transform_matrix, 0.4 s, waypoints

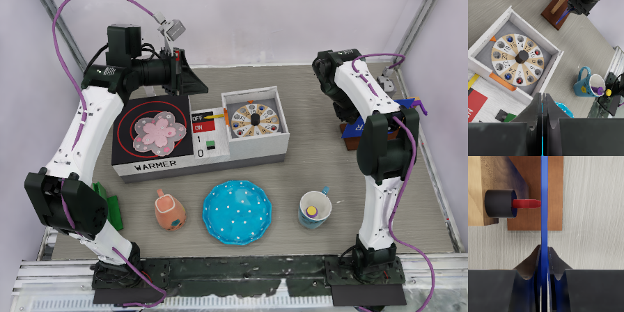R 399 -323 136, 7 -67 -74, -100 -10 0, 3. L 367 96 330, 37 -86 -36, -71 -51 48, 0. Camera -193 7 938, 51 2 -86, -1 -100 -3
right matrix: 0.069 -0.995 0.067 0.399 -0.734 -0.096 -0.672 -0.323 0.675 -0.003 -0.738 0.136; gripper: 0.003
left matrix: 0.595 -0.714 0.370 0.367 -0.077 -0.508 -0.858 0.096 0.800 0.482 -0.357 0.330; gripper: 0.000

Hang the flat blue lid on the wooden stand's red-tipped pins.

right matrix: 0.067 -0.994 0.082 0.402 -0.741 -0.105 -0.663 -0.322 0.668 -0.016 -0.744 0.135; gripper: 0.000
left matrix: 0.593 -0.716 0.369 0.367 -0.077 -0.507 -0.859 0.096 0.802 0.481 -0.355 0.330
